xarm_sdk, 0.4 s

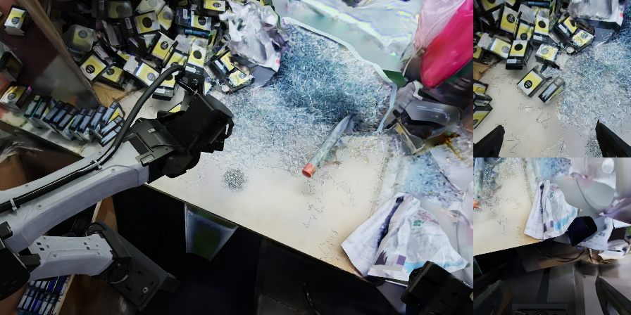R 272 -274 301, 45 2 -89, 1 -100 -2, 92. L 332 248 179, 58 44 -69, 51 -85 -12, 92. Camera 89 -42 800, 34 24 -91, 58 -81 0
right.set_servo_cartesian([272.2, -273.9, 301.4, -179.0, -26.8, -0.1])
right.set_gripper_position(850)
left.set_servo_cartesian([332.3, 247.6, 179.4, -170.0, -45.7, 23.5])
left.set_gripper_position(850)

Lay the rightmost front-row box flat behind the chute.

left.set_servo_cartesian([352.4, 248.3, 120.6, -169.8, -57.6, 44.5])
